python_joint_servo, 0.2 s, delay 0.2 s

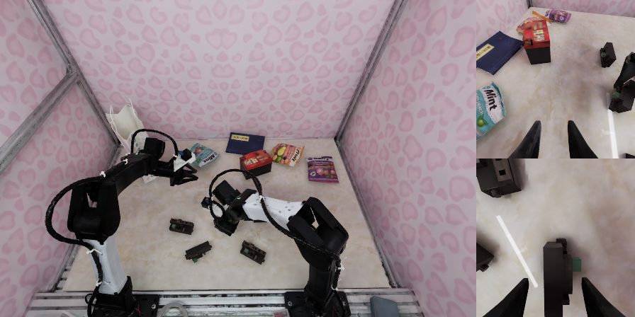R joints 46 104 67 -33 -5 -19, 266 -8 45, 17 31 -94, 91 -42 2, 63. L joints -7 114 85 -34 53 57, 431 116 130, 16 -82 -54, -98 -21 2, 33. Camera -121 -61 880, 65 0 -76, -1 -100 -1
right.servo_j([0.800, 1.810, 1.167, -0.574, -0.090, -0.324])
right.gripper.move(0.063)
left.servo_j([-0.119, 1.996, 1.483, -0.592, 0.929, 0.997])
left.gripper.move(0.033)

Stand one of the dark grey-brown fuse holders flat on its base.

right.servo_j([0.797, 1.825, 1.165, -0.561, -0.091, -0.328])
right.gripper.move(0.062)
left.servo_j([-0.119, 1.996, 1.483, -0.594, 0.929, 0.997])
left.gripper.move(0.032)
